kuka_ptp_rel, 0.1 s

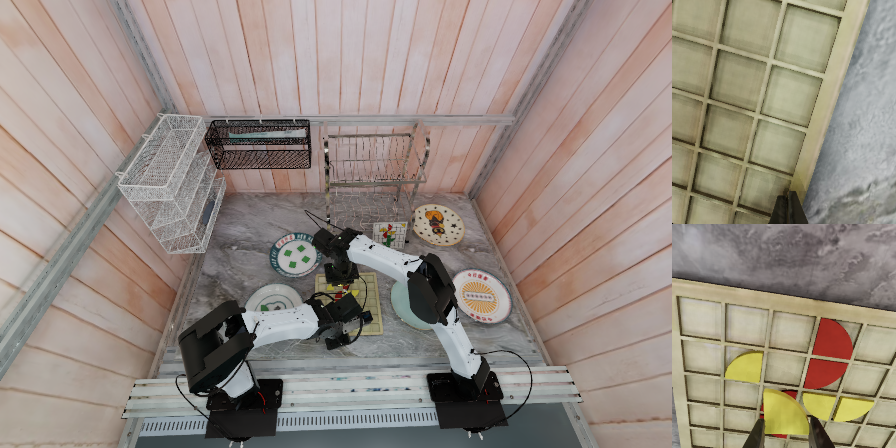R joints 48 131 113 -69 0 40, 304 34 52, 2 3 -100, 14 -99 -3, 24. L joints -60 90 46 -29 -1 15, 154 39 19, 15 -24 -96, -96 -27 -9, 1. Camera -107 68 892, 62 -3 -78, -3 -100 1

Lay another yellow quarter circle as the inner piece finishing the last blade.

R: PTP_REL {A1 0.02, A2 0.21, A3 -1.11, A4 1.11, A5 0.04, A6 0.22}
R: GRIP(12.6)
L: PTP_REL {A1 0.02, A2 0.00, A3 0.00, A4 0.00, A5 0.03, A6 0.11}
L: GRIP(2.0)
